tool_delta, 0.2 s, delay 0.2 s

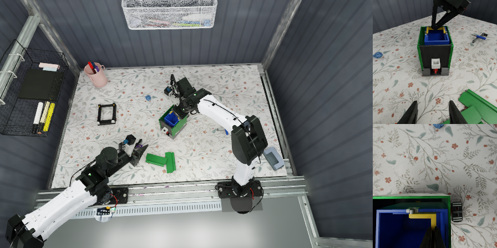R -38 832 503, -37 87 31, 63 -1 78, 5. L -189 830 329, 61 35 71, 76 1 -65, 37. Camera 965, 0 89 46, 100 0 0

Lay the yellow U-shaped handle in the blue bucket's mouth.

R497500501500498500495 L500500500500500500501
